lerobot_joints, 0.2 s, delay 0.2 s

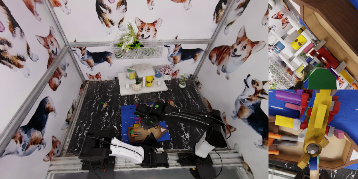R joints 63 97 84 -69 11 46, 178 -15 157, 23 5 -97, 30 -95 2, 21. L joints -95 98 53 -25 -63 57, 122 -27 111, 88 -20 -43, -20 66 -72, 28. Camera -145 74 863, 66 -1 -75, -3 -100 -2
{"right_j1.pos": 62.8, "right_j2.pos": 96.6, "right_j3.pos": 83.8, "right_j4.pos": -69.0, "right_j5.pos": 10.8, "right_j6.pos": 45.7, "right_grip.pos": 23, "left_j1.pos": -94.6, "left_j2.pos": 98.3, "left_j3.pos": 52.9, "left_j4.pos": -25.4, "left_j5.pos": -63.5, "left_j6.pos": 57.2, "left_grip.pos": 31}

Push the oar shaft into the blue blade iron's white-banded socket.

{"right_j1.pos": 62.9, "right_j2.pos": 96.3, "right_j3.pos": 84.3, "right_j4.pos": -69.4, "right_j5.pos": 10.6, "right_j6.pos": 45.2, "right_grip.pos": 23, "left_j1.pos": -96.8, "left_j2.pos": 96.0, "left_j3.pos": 52.8, "left_j4.pos": -29.0, "left_j5.pos": -60.2, "left_j6.pos": 54.6, "left_grip.pos": 29}
